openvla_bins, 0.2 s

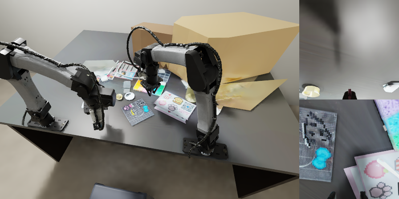R 12 -35 800, 2 67 74, 76 -49 43, 26. L -249 59 745, -7 42 90, -98 16 -15, 2. Camera 672, 0 -66 -75

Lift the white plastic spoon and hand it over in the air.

136 126 132 123 114 103 67 110 123 131 125 118 115 0
